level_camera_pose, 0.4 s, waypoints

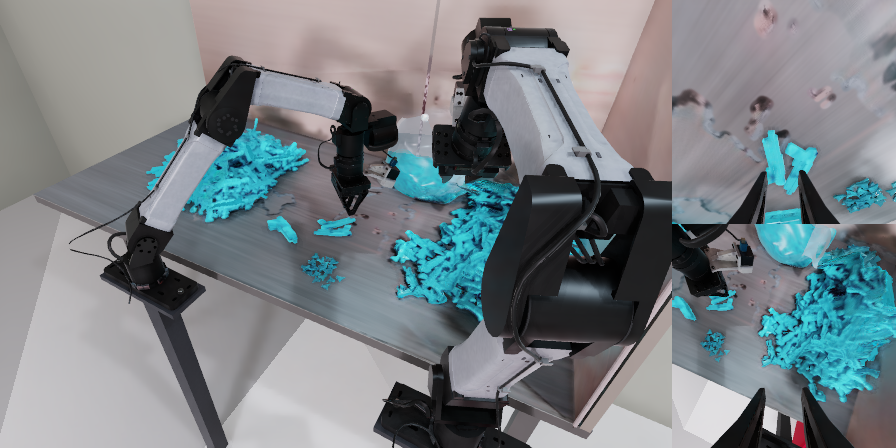R 190 333 549, 4 87 49, 100 0 -8, 34. L 31 549 767, 0 100 0, 29 0 -96, 28. Camera 602, 0 62 79, 100 0 0
R547583387504587549600500492034 L508637442500600500529500404028

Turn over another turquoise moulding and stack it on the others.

L508638445499600500540500408028
